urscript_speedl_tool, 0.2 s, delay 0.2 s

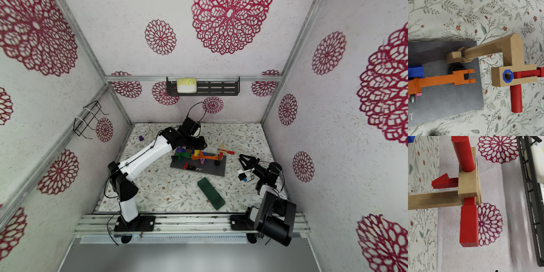R 215 701 415, -68 6 73, 4 -99 12, 24. L -3 630 450, 53 78 33, 84 -46 -28, 24. Camera 887, 0 77 64, 100 0 0

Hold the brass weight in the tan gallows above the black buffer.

speedl(in_tool([-0.029, -0.013, -0.034, 0.15, -0.33, 0.31]), a=5) # right
rq_move(184) # right
speedl(in_tool([0.007, -0.138, -0.048, 0.33, -0.13, 0.30]), a=5) # left
rq_move(147) # left
